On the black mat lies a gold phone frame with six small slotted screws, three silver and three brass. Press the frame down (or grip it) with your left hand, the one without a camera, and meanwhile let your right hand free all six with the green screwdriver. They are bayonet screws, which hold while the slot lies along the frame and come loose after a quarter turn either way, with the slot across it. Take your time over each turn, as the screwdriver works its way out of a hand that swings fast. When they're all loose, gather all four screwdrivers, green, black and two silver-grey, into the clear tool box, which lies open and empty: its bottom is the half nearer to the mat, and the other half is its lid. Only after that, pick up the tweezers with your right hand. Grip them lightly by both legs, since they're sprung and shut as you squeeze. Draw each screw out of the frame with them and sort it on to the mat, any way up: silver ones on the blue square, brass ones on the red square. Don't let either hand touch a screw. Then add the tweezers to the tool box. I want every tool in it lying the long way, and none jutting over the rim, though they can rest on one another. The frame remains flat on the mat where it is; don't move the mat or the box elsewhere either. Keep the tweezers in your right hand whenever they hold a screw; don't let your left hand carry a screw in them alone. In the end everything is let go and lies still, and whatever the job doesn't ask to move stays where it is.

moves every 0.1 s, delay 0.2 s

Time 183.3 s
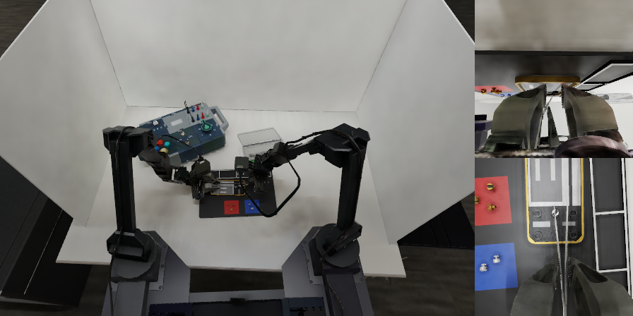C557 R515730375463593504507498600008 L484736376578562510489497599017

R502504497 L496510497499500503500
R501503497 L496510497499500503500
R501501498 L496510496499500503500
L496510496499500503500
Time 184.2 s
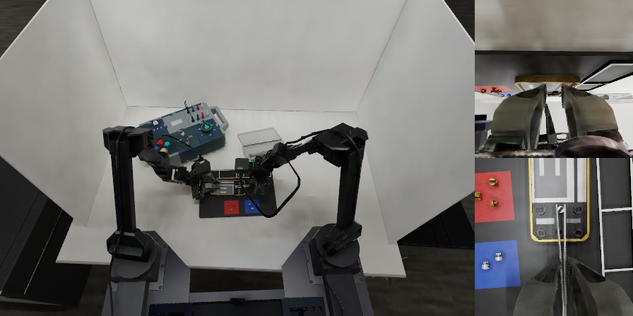C557 R516732374464593503507500600005 L484736376578562510489497599017

L495510496498500503500
R500500498500504500496 L496510496498500503500
R500500496500508500496 L496510497499500503500
R499500494500513500496 L496510497499500503500
R499499493501516500496 L496510496499500503500
R499500492501517500496 L496510496499500503500
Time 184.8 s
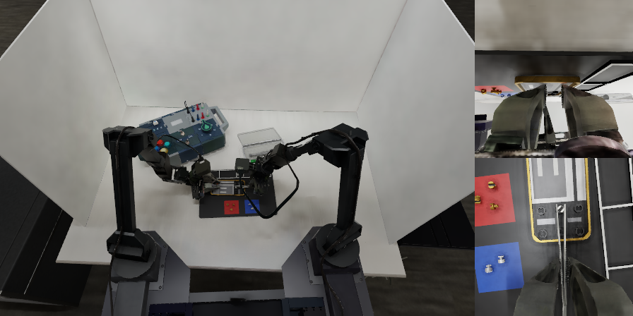C557 R516732373464593504514501599005 L484736376578562510489497599017

R498499492501518500496 L496510496499500503500
R498499492500518500496 L495510496498500503500
R497499493501516500496 L495510496498500503500
R497499495501513500496 L496509496499500503500
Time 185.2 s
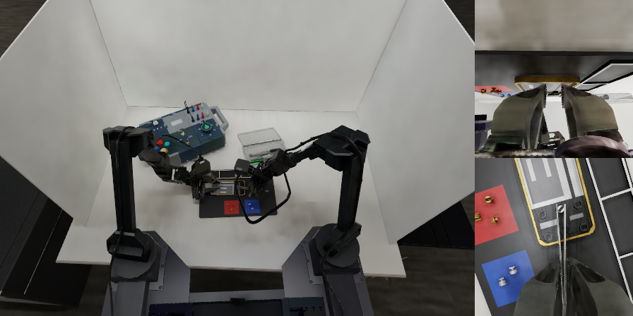C557 R515732370466593512534500594005 L484736376578562510489497599017

R498499496501511500496 L496509496499500503500
R499500498500507500496 L496510496498500503500
R500500499500503500496 L495510496498500503500
L495510496498500503500
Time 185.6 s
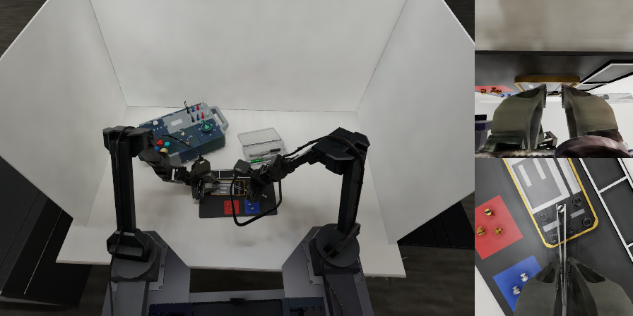C557 R514732367468593518548500587005 L484736376578562510489497599017

L496510496498500503500
L496509496499500503500
L496509497499500503500
L496510496498500503500
L495510496498500503500
L496510496498500503500
L496510497499500503500
L496510496499500503500
L496510496499500503500
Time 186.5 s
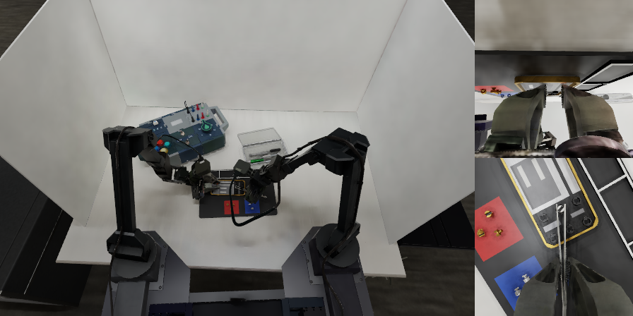C557 R514732367468593518550500587005 L484736376578562510489497599017

L496510496499500503500
L495510496499500503500
L495510496498500503500
R499496500 L496510496498500503500
R499494500 L496510496498500503500
R500489500 L496510496498500503500
R500486500 L496510496499500503500
R502490499500495499496 L496510496499500503500
R504496497500492499496 L496510496498500503500
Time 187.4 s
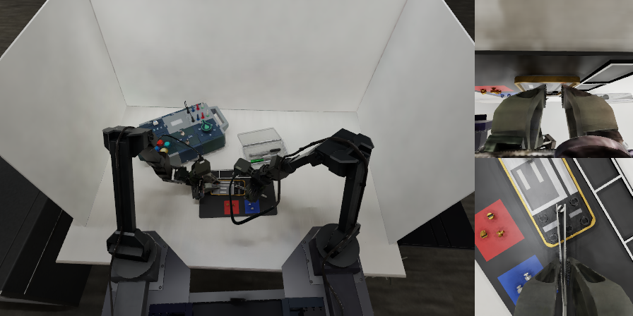C557 R514730367468593518552501585005 L484736376578562510489497599017

R508500496499490500496 L495510496498500503500
R511502495498490500496 L496510496499500503500
R512502494497490502496 L496510496499500503500
R512503493497490502496 L496510496498500503500
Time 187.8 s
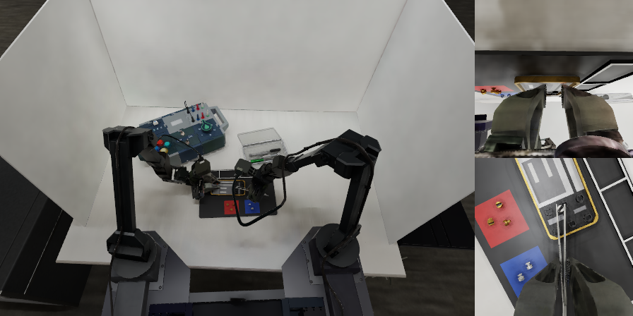C557 R516728366467593515543501590005 L484736376578562510489497599017

R511502493497491504496 L496510496498500503500
R511502493498491504496 L495510496499500503500
R511502492498492505496 L496510496499500503500
R511503492498493506496 L496510496498500503500
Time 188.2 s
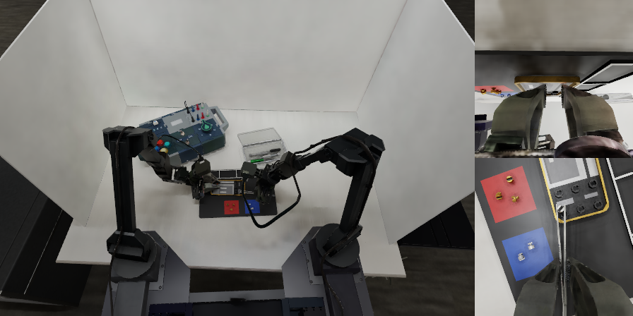C557 R521729363464593507530504595005 L484736376578562510489497599017

R511503492499493507496 L496510496498500503500
R511504492499494507496 L496510496498500503500
R511505490499495507496 L496510496499500503500
R511505490499495507496 L496510496499500503500
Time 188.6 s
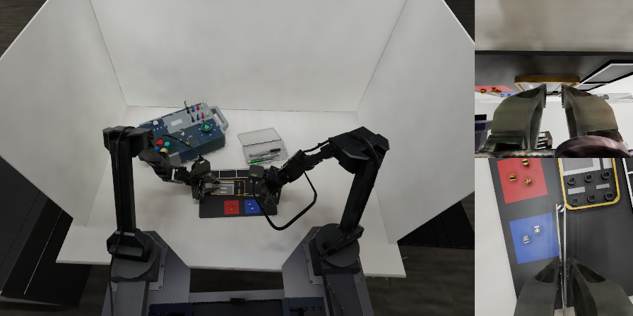C557 R525729361457590503518506598005 L484736376578562510489497599017

R511505490500496508496 L496510496498500503500
R511505490501497508496 L495510496498500503500
R510505490502498508496 L496510496499500503500
R510505489502499508496 L496510496499500503500
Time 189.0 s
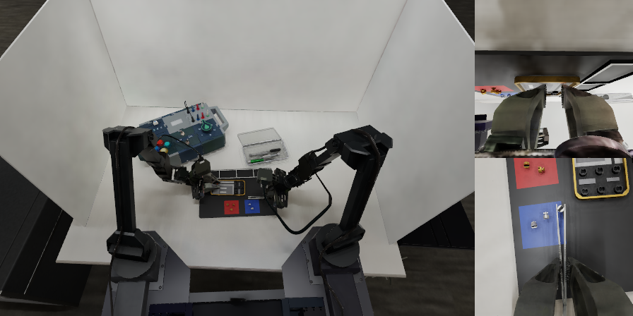C557 R529730359449586501511505599005 L484736376578562510489497599017

R509506491502500507496 L496510496498500503500
R507507492501500506496 L495510496498500503500
R504511493499500504496 L495510496499500503500
R501515495 L496510496499500503500
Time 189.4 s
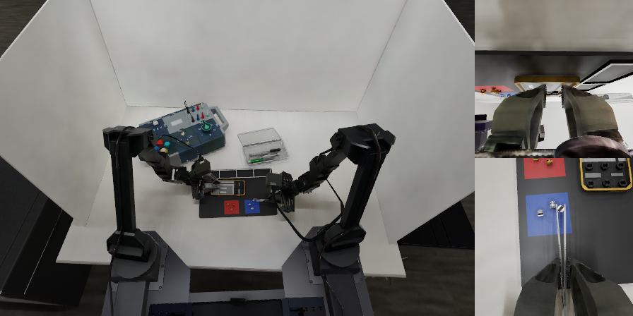C557 R533731357442581504508500600005 L484736376578562510489497599017

R499514495 L496510496498500503500
R499511496 L496510496498500503500
R499507498 L495510496498500503500
R499504499 L496510496499500503500
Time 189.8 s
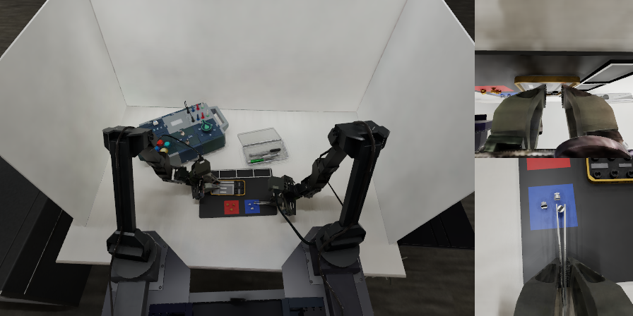C557 R534735355440580504508501600005 L484736376578562510489497599017

R498502500 L496510496499500503500
R498502500 L496510496498500503500
R498502500 L495510496498500503500
R499502499 L495510496499500503500
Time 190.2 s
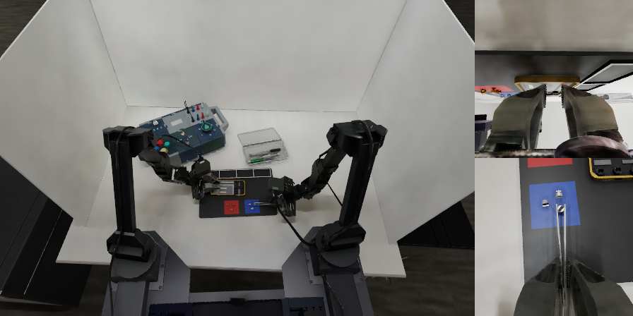C557 R534736355440580503508502600005 L484736376578562510489497599017

L496510496499500503500
L496510496498500503500
L496510496498500503500
L496510496499500503500
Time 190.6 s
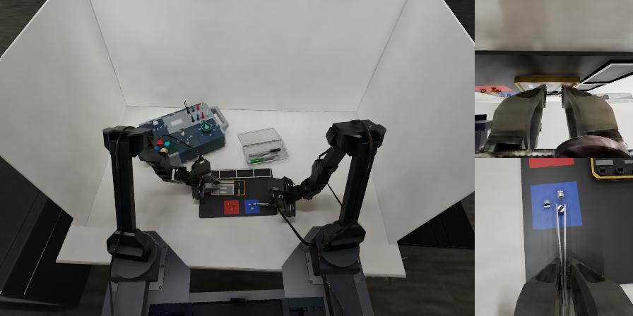C557 R534736355440580503508503600005 L484736376578562510489497599017

L496510496499500503500
R500500500501500500514 L496510496498500503500
L495510496498500503500
L496510496498500503500
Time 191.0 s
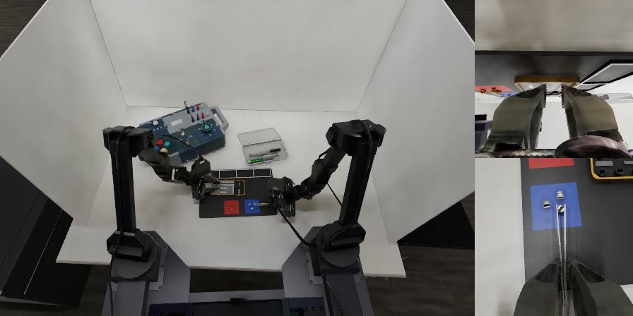C557 R534736355439580503508502600006 L484736376578562510489497599017

R500500499500500500491 L496510496499500504500
R500500499500500500490 L496510496499500503500
L495510496498500503500
L495510496498500503500
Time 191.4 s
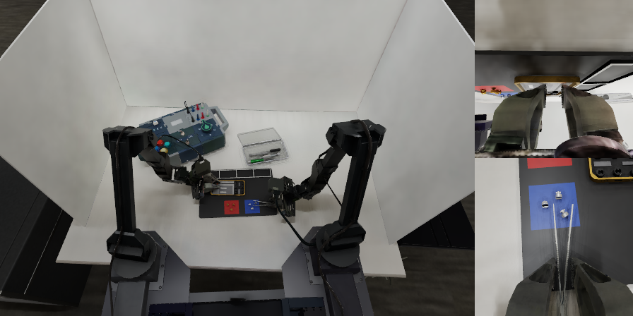C557 R534736355439580503508502600010 L484736376578562510489497599017

L496510496499500503500
L496510496499500503500
L496510496498500503500
L496510496498500503500
L496510496499500503500
L496510496499500503500
L496510496498500503500
L495510496498500503500
L496510496499500503500
L496510496499500504500
L496510496498500503500
L495510496498500503500
R500495500499501500500 L495505496498500503500
R500490500 L496499496498500503500
R500471501499501502500 L496480496498500503500
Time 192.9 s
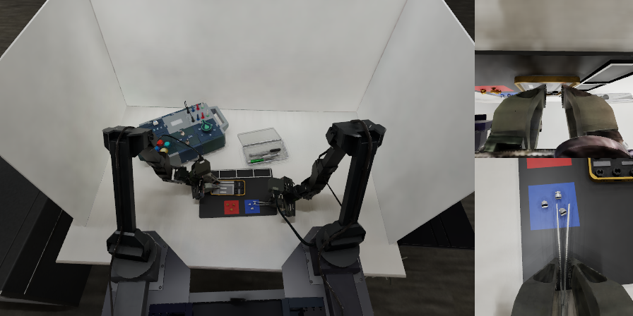C557 R534736355440580504508502600007 L484736376578562510489497599017

R500455502 L497461497
R500449510 L499461499
R501451518503496499500 L499472499502501501500
R500468541502494501500 L499486498
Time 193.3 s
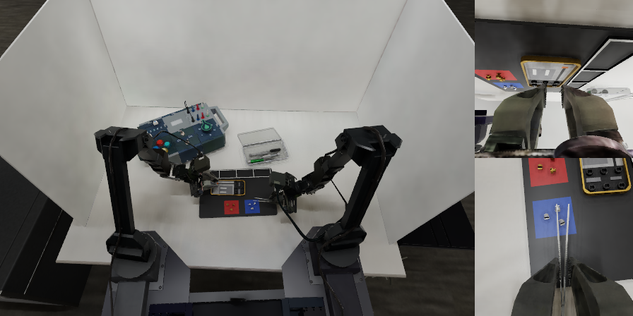C557 R533726355438579503511506599007 L483729376576564509489500599017

R500482562501494502500 L499493499
R501492575500494502500 L499497500
R500496579501493502500 L500498499
R500497581502491501500 L500497500
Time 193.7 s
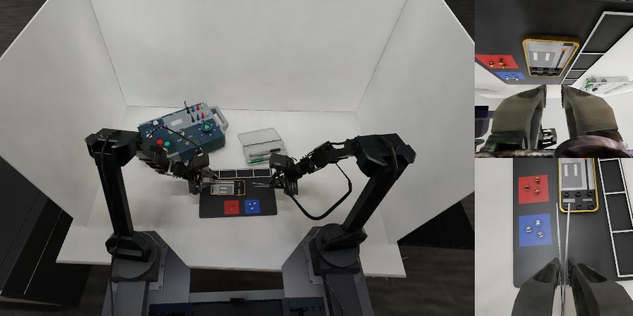C557 R533716368437578498505507600007 L483724375576564509489499599017

R500496581503490500500 L500498501
R500495581505490498500 L500498500
R500495582506490496500
R500503574507492495500
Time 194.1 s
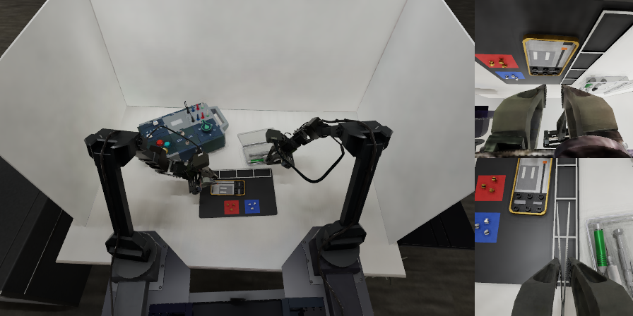C557 R532717394437577490494508600007 L483724375576565509489498599017

R500510566507493495500
R498521544506495497500
R496527526505498499500
R496520515504499500500
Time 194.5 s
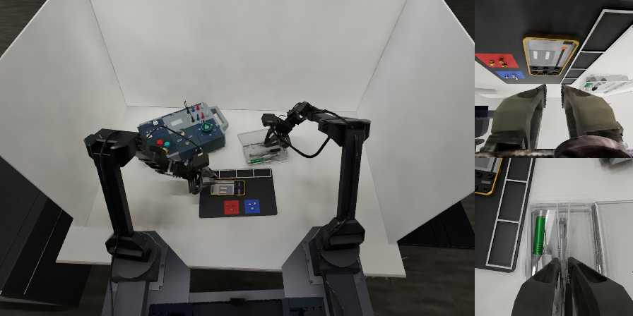C557 R533723415443581487485505599007 L483724375576564510489498599017

R495509512504500500500
R495498512504500500500
R495492512504500501500
R496490512504500501500
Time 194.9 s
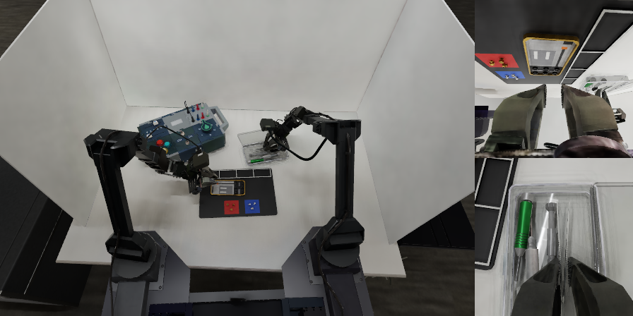C557 R533732418444582486483505598007 L483724375576564509489498599017

R496490511504500501500
R496489511504500501500
R496489511505500501500
R496491508504500501500
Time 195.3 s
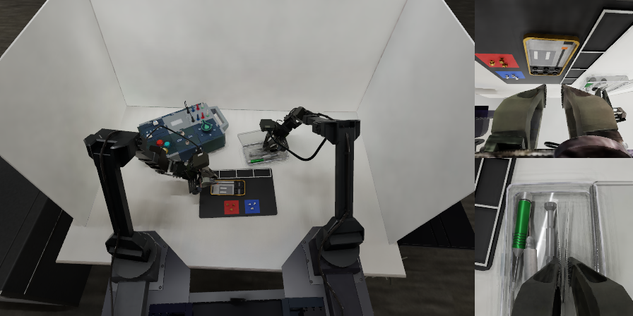C557 R532733418444582487483505599007 L483724375576565509489498599017

R497492506
R499492505
R500493504
R500495503
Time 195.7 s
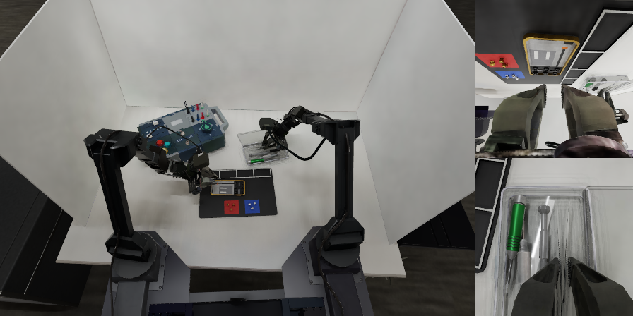C557 R531732420443582488483502599007 L483724375576565509489499599017

R500498501
hold
hold
hold
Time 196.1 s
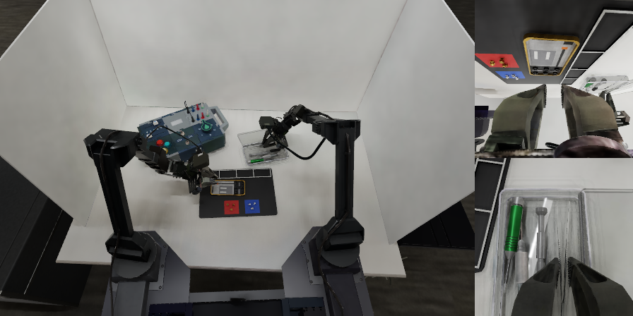C557 R531730420443582490483501599007 L483724375576565509489499599017

hold
R499503500
R499506500
R498507499
R498509499
R497512498
R497514497
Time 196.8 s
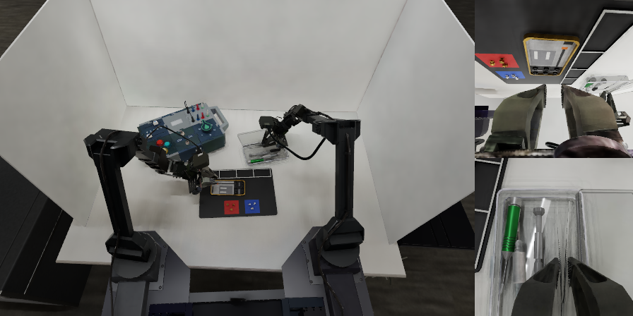C557 R531730421443582491484500599007 L483724375576565509489499599017

R498516496
R499516496
R500516496
R500516496
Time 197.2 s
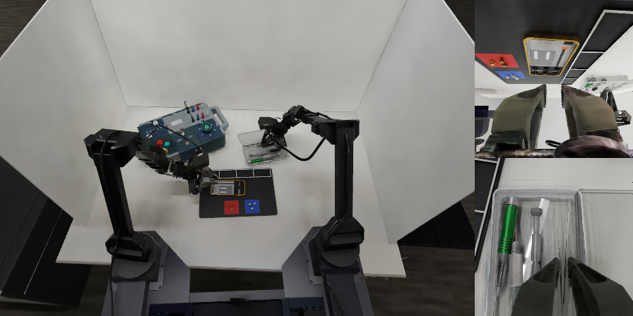C557 R530732421443582491483499599007 L483724375576565509489499599017

R500514496
R500512496
R500511496
R500510496
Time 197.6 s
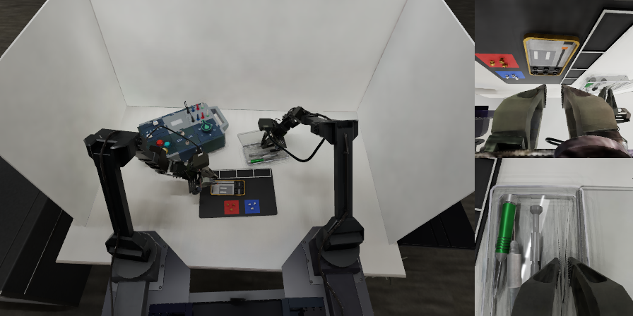C557 R530733421443582491483499599007 L483724375576565509489499599017

R500510496
R500510496
R500507497
R500504498
R500502499
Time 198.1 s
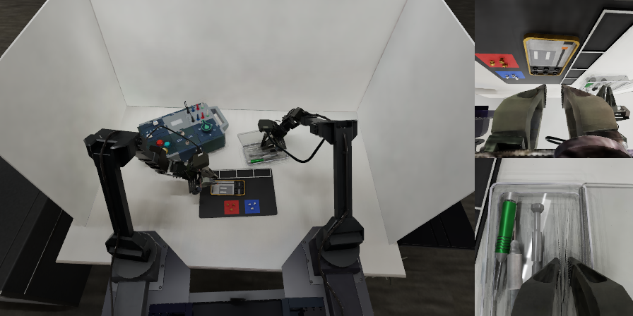C557 R530735421443582490483500599007 L483724375576565509489499599017

R500502499
hold
hold
R500500500
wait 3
R500500501501500500509
R500500500500500500509
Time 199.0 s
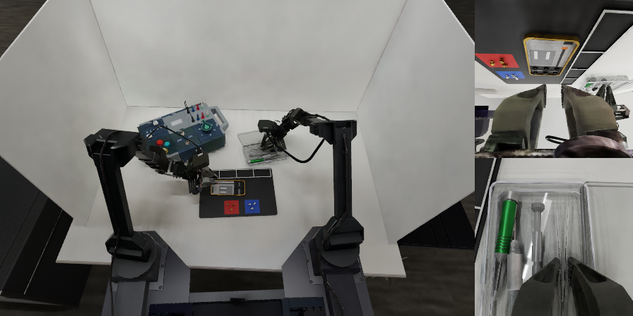C557 R530736421443582490483500599007 L483724375576565509489499599017

R500500500500500500505
hold
hold
hold
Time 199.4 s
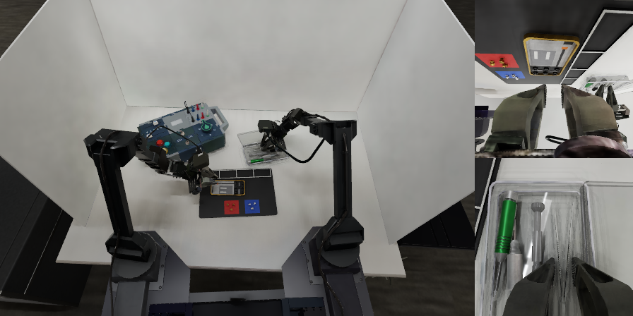C557 R530736421443582490483501599015 L483724375576565509489499599017

R500496500
R500493500
R500479501
R500464501
R500453502
R500451501
R500464499
R500476499
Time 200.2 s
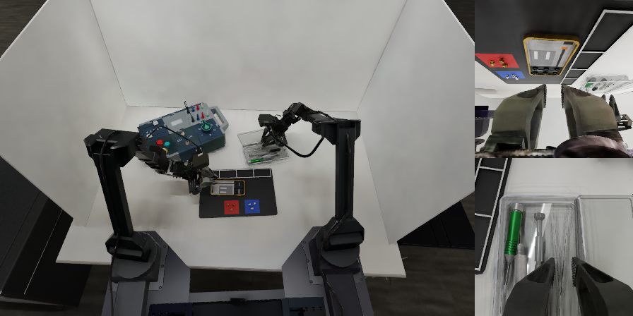C557 R530726421443582490483501599015 L483724375576565509489499599017

R500486499
R500491500
R499493500
R499493500
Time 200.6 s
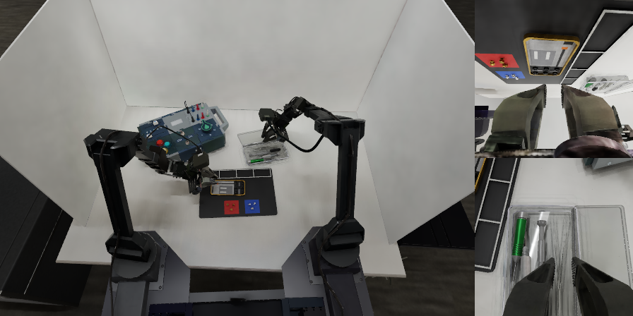C557 R530720421443582489483501599015 L483724375576565509489499599017

R500493500
R500493500
R500495500
R500497499
hold
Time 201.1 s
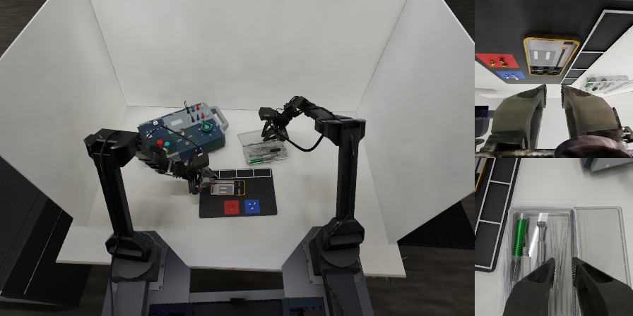C557 R530718421443582490483500599015 L483724375576565509489499599017

hold
hold
hold
hold
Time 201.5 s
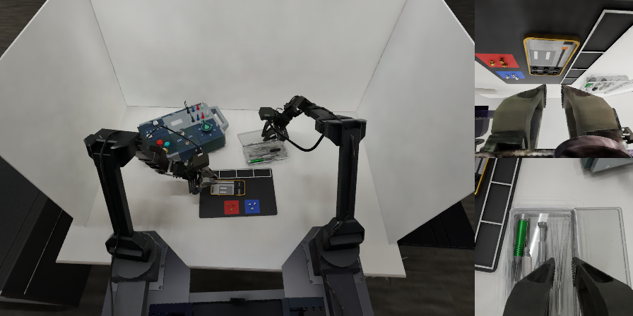C557 R530718421443582490483500599015 L483724375576565509489499599017

hold
hold
hold
hold
